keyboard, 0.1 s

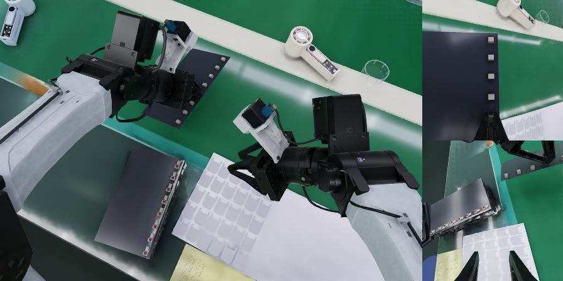R 51 539 175, -74 63 24, 53 33 78, 36. L -32 565 335, 60 74 32, 77 -41 -48, 7. Camera 699, 0 93 37, 100 0 0

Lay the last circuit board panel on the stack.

R> f1 w3 k2 e2 j3 L> a2 r8 s6 k2 q1 l3 x7
